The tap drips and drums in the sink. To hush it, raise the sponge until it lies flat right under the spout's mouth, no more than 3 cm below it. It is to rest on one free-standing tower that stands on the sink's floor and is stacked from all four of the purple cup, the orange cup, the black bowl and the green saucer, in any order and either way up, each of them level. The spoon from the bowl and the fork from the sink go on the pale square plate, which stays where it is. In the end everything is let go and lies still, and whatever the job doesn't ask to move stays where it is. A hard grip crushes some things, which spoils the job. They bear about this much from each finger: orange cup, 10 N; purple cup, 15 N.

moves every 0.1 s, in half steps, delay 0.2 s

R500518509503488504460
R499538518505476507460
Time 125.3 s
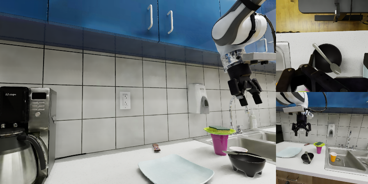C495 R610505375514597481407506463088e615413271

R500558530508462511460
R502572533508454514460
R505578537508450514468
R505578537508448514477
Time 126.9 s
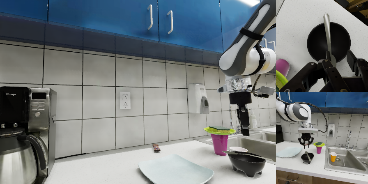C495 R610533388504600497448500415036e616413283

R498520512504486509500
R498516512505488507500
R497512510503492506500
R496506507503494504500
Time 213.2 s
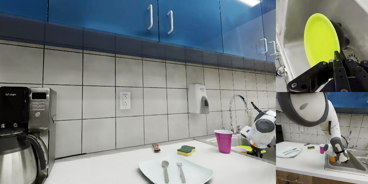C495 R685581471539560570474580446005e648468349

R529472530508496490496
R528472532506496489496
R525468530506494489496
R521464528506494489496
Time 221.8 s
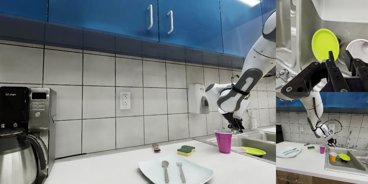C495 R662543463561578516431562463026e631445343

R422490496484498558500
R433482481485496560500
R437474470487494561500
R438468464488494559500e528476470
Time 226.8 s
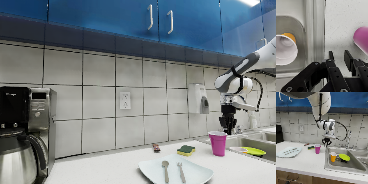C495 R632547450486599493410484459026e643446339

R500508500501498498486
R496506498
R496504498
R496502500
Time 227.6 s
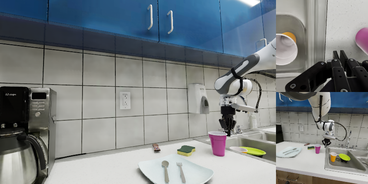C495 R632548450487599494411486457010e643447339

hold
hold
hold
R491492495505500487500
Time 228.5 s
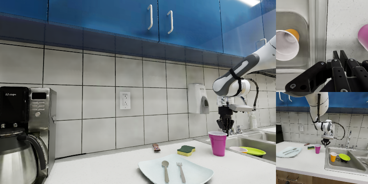C495 R629548451496600500410496457010e641444338

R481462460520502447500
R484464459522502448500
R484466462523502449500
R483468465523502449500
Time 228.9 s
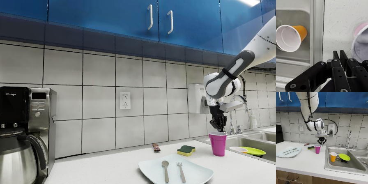C495 R621545449519598510412522457010e631435334

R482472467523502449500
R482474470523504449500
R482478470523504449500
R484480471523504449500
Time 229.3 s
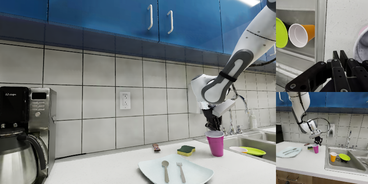C495 R615544445542588521421547461010e621430331

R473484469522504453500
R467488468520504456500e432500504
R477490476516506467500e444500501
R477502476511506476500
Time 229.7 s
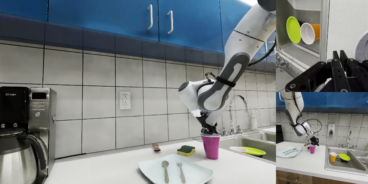C495 R609544441560574531434568467010e613429331

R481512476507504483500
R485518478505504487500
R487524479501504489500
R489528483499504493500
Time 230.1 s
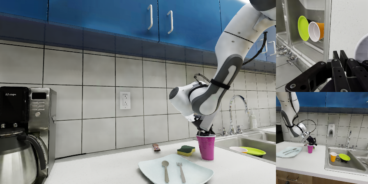C495 R604543438569564535443577472010e607430332

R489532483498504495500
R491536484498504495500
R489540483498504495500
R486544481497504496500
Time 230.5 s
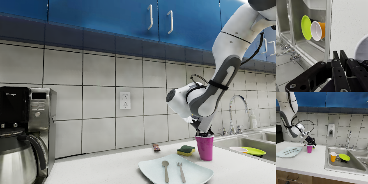C495 R601543437571560537446580474010e605430332

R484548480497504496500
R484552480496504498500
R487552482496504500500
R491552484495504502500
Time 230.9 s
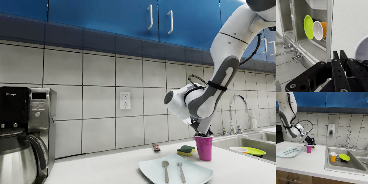C495 R600542437573557538448582476010e604430332

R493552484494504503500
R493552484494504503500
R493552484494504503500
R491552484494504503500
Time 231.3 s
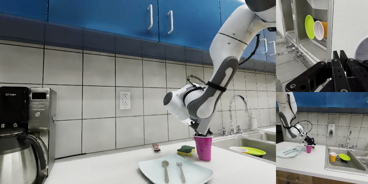C495 R600542436573556538449583476010e603431333

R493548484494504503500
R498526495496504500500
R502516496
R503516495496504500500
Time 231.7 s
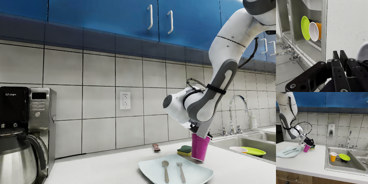C495 R599547435573557537448582475010e603432334

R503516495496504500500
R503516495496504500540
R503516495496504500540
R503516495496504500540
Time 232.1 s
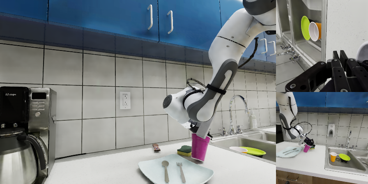C495 R599547435573557537448582475012e603432334

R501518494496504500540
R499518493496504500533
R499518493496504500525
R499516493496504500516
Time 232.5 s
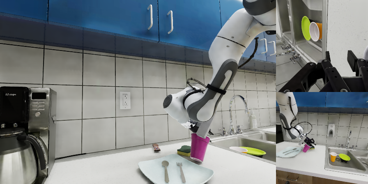C495 R599547435573557537448582475046e603432335

R501514494496504500508
R500510496
R500510496
R502510496
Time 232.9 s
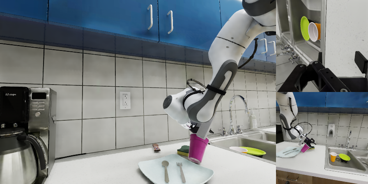C495 R599548435573558537448582475062e603432335

R502510496
R502510496
R502510496
R502510496
R484496487
R466482479
R445464467496506503500
R433444461496508503500
R458440472493520508500
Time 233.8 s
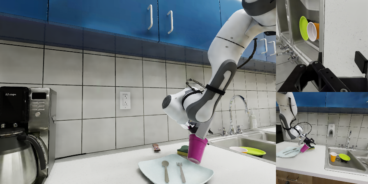C495 R596548434572559537447581474062e602432335

R479450484489532517500
R504464497485540524500
R518474508482542529500
R526482514479542530500
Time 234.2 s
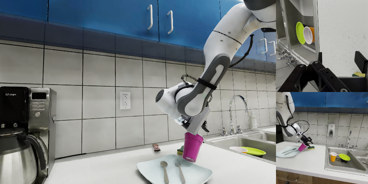C495 R589544429571565527438576480062e601431333

R529488518479542530500
R525492516476542530500
R521494516478542531500
R518494517477542533500
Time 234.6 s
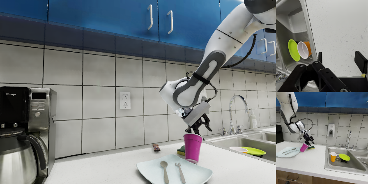C495 R593543430565575510426566489062e604432335

R516492516477542533500
R514490517476542535500
R514490517476540535500
R512490516477540538500
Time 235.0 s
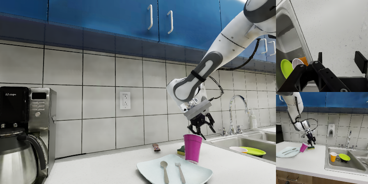C495 R597544431551585488414551504062e609437340

R512490516477540538500
R511490517479540539500
R511488517479540539500e527550538
R508488518481540540500e528552536
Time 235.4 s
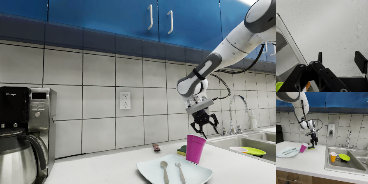C495 R600545432535590474410540519062e613441344

R510486519481538540500
R510484519482538538500
R510484519482538538500
R510484519483538539500
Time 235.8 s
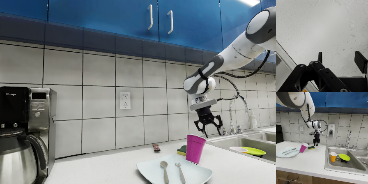C495 R603546433512591461411527536062e618447348

R510484519483540539500
R510484519483542539500
R510482519483542539500
R509482521483542539500
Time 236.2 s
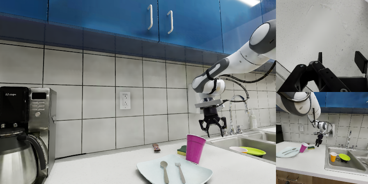C495 R607547435485588454417514555062e626455352

R507480520483542539500
R506478522484544537500
R506476522484542537500
R500474516489530528500
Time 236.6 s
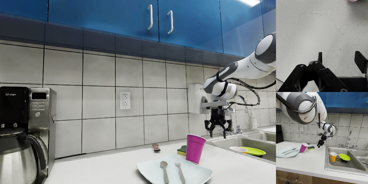C495 R610548437461580454430507571062e633463353

R500472516489526528500
R499470515490526526500
R496468516490526526500
R501470514492528527500
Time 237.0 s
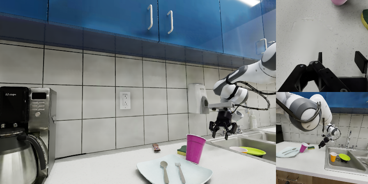C495 R612549438445572458442503581062e638468353

R506470515491530529500
R504472514493524526500
R500472512496516520500
R492474510498508512500
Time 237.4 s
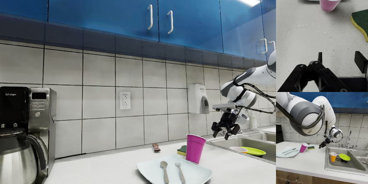C495 R613549439433564462452502588062e642471353

R488472509500504509500
R485470510502502505500
R488470509
R494474506
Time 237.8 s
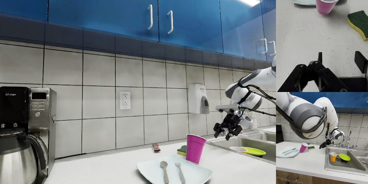C495 R613548440428560465457501590062e645473352

R501482503
R504488497
R503494495
R501498494
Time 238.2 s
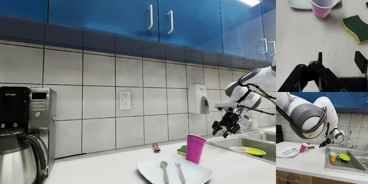C495 R612546442426559466458499591062e645472352

R501500494
R502502496
R502502496
R502502496
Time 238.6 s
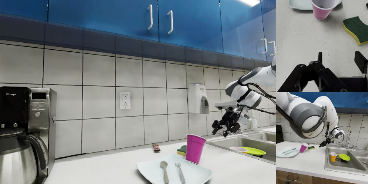C495 R612545441427559466458499591062e644472352

hold
hold
hold
hold
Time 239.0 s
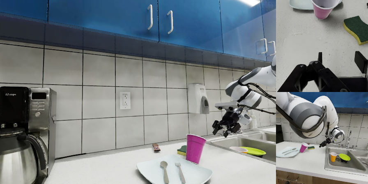C495 R613545441427559466458500591062e644472352

hold
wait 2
R487496491508488502472
R475490484517476502472
R463486475527464506474
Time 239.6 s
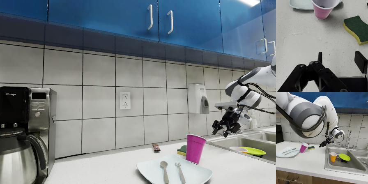C495 R613545441427559465457500590060e644471352

R456482471532456504483
R457484467537454504492
R458486468538452502500
R460488469540452502500
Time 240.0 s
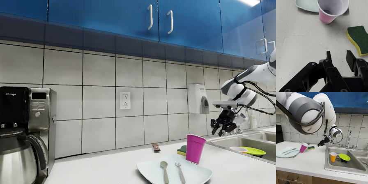C495 R607542438430560461445490583034e642468352

R460490469540452502500
R460490469542452503500
R462490470542452503500
R462490470542454503500
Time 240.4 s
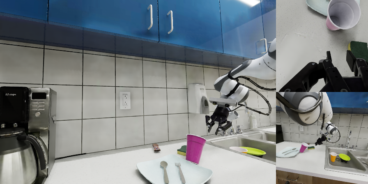C495 R600539433438565456429476566034e640460349

R465488469542454503500
R465488469542452503500
R466486470544452504500
R465486472544452504500
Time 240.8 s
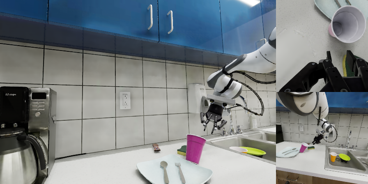C495 R592537429446571455417463541034e637452345

R464484474544452504500
R464484474544450504500
R464484474544450504500e476438453
R463482475544450504500e474438452
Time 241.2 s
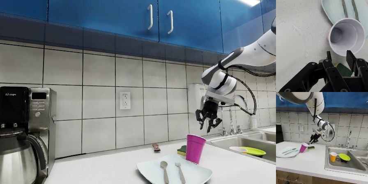C495 R586535425452577457412456519034e635445341

R465482476544450504500
R462480477544450504500
R463478480544452504500
R477484487536464501500
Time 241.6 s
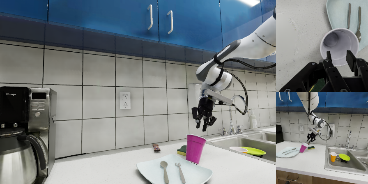C495 R579532420459582460413452491034e631437336

R482486490534466500500
R483486493531466501500
R481486497530468503500
R485486503527474501500
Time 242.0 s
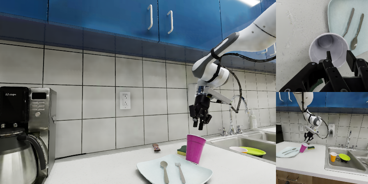C495 R574530416463586465417453471034e628431330

R485486506524476502500
R487484507524476502500
R486484508524476502500
R484482509524478502500
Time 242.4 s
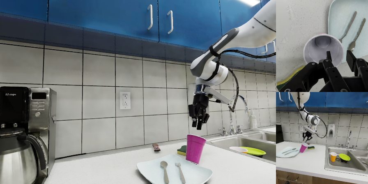C495 R571530413466589468421455458034e626428327

R484482509524478502500
R485482510521480503500
R491484513519484503500
R494484515515488501500
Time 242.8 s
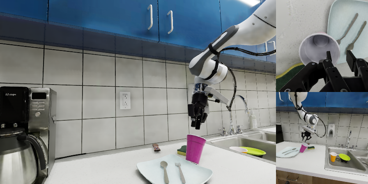C495 R569529412468590471425457450034e625426324

R495486518514492503500
R494486519512492502500
R491484520512492502500
R493486517510494503500
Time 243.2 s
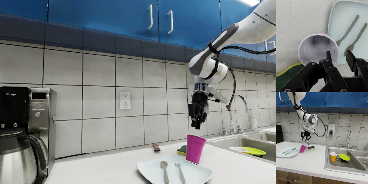C495 R569529412469591472425458448034e624425323

R496490511506496501500
R501496507
R503500504
hold
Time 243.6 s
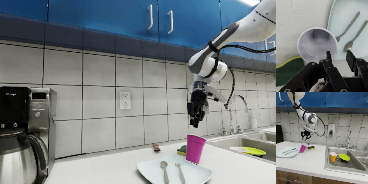C495 R568527414468591475428459444034e625425322

hold
hold
hold
hold
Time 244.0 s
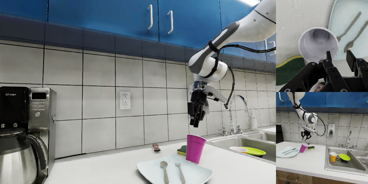C495 R568527414468592475428460444034e625425322

R492512493501496498500
R487524486501492498500
R483536481501490498500
R479544479501490498500
R477546483502494501500
R480546487
R484534491
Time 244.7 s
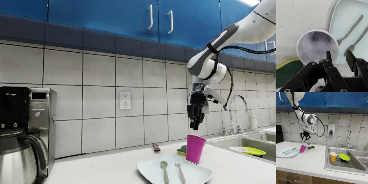C495 R567532411471592475429462440034e624425323

R488532493
R488528493
R487528495
R489522496
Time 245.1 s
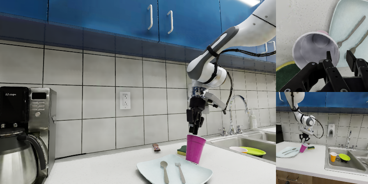C495 R565536410471592475430462440034e625426324

R490522497
R490524497
R490526497
R491528495
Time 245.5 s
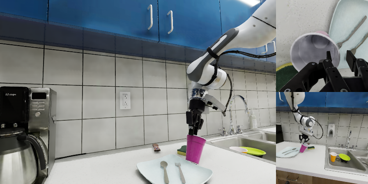C495 R564538409470592475430462439034e625426324

R493524496
R494518499
R496512500
R495510502
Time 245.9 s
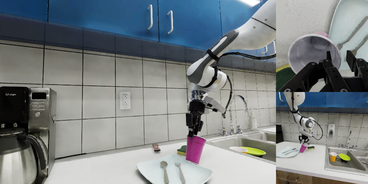C495 R564540409470592475431461439034e625427325

R496510503499502497476
R496510503499502497476
R497508501498502499478
R497504501498502499488
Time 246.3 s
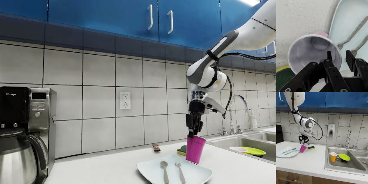C495 R563541409470592475431462439027e625427325

hold
hold
hold
hold
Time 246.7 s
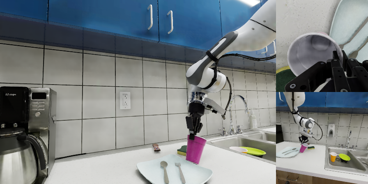C495 R563542408471592475430462439010e625427326

hold
hold
hold
hold
hold
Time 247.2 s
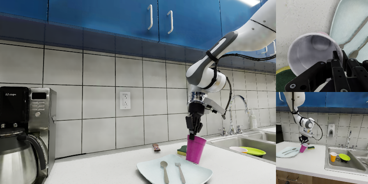C495 R563541409471592475430462440010e625427326

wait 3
R511498506490502510500
R520496513481504522500
R530496521472506535500
R533496527466508545500
